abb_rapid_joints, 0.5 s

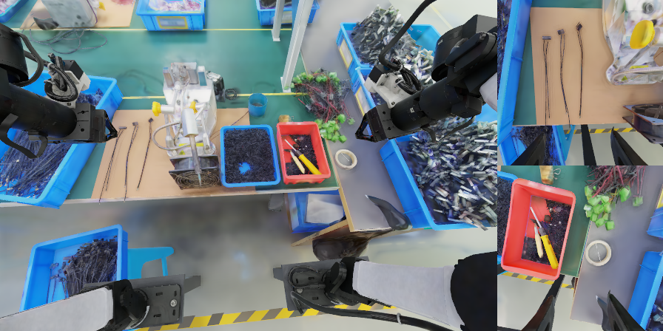R joints -22 87 82 -69 -10 -32, 309 -323 202, 32 6 -95, 20 -98 1, 48. L joints 12 86 79 -61 7 12, 339 280 200, 39 -4 -92, -4 -100 3, 61. Camera 59 -7 565, 45 -8 -89, -9 -100 4
T_ROB_R: MoveAbsJ [-22.5,87.4,81.8,-68.9,-9.8,-32.3], vmax, fine, tool0;
T_ROB_R: g_MoveTo 48.0;
T_ROB_L: MoveAbsJ [11.6,86.2,79.0,-61.3,7.3,12.4], vmax, fine, tool0;
T_ROB_L: g_MoveTo 61.2;

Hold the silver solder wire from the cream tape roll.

T_ROB_R: MoveAbsJ [-25.9,98.0,77.7,-60.2,-10.0,-45.9], vmax, fine, tool0;
T_ROB_R: g_MoveTo 27.3;
T_ROB_L: MoveAbsJ [10.3,98.8,76.2,-49.6,9.0,10.8], vmax, fine, tool0;
T_ROB_L: g_MoveTo 45.6;
